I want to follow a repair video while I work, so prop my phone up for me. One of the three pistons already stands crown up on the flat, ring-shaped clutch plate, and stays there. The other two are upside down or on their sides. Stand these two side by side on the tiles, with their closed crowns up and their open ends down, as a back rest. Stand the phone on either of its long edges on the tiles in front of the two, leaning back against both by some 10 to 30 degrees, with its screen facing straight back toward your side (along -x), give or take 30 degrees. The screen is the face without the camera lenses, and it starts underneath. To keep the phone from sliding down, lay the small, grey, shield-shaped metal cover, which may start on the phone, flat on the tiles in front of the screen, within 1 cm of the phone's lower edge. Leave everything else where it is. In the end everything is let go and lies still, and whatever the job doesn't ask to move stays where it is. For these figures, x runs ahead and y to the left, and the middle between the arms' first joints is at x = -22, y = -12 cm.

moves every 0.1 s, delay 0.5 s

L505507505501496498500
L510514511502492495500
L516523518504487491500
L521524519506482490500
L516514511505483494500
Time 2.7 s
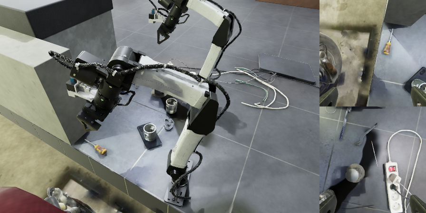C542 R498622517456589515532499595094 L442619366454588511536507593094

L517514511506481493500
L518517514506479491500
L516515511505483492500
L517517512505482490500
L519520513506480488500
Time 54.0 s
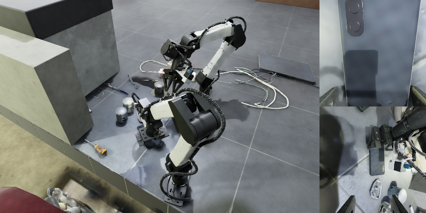C542 R508653440472569434424442471045 L485694403489598519593504537093

hold
hold
L501500500499500499460
L501500500499500500460
L501501499499500500460
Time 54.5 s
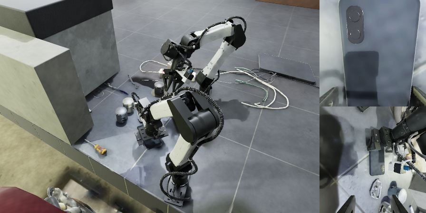C542 R508653440472569434424442471045 L484694405488597520593504536093

L501500499499500499460
L502500499499500499460
L502491499
L501482499
L502473502502499492490
L503464505506498486490
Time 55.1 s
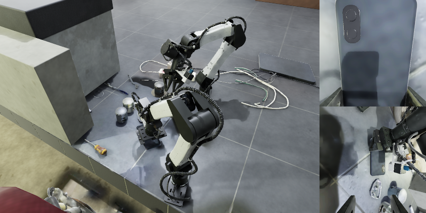C542 R508653440472569434424442471045 L484694405488597520593504536077

L506460512510498481490
L510460516512499479490
L518465519513500476490
L523469519512500474490
L525471521512500474490
L525469523513499474490
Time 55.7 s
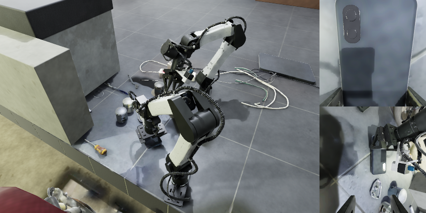C542 R508653440472570434424442471045 L485690404496598518592496539077

L524468526514498474490
L523467526514497473490
L523467527514496473490
L523465527514496472490
L523465527514495472490
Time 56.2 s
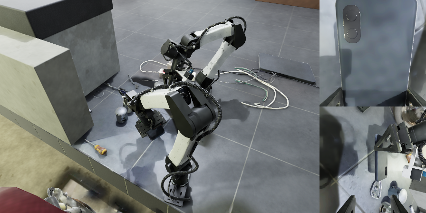C542 R509653440472570434424442471045 L491681410522593528586468540077

L523464527515496472490
L518468521513497479490
L510472516511498486490
L506476512509499492490
L503479510508499495490
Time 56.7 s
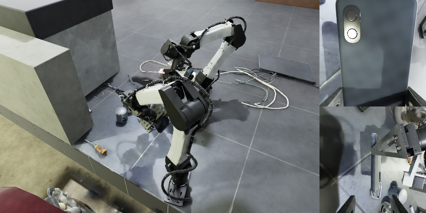C542 R509653440472570434424442471045 L499675418547580538571440538077

L502481509508500496490
L502481509508500496490
L501483508507500497490
L502488504505500498490
L502493501503500499490
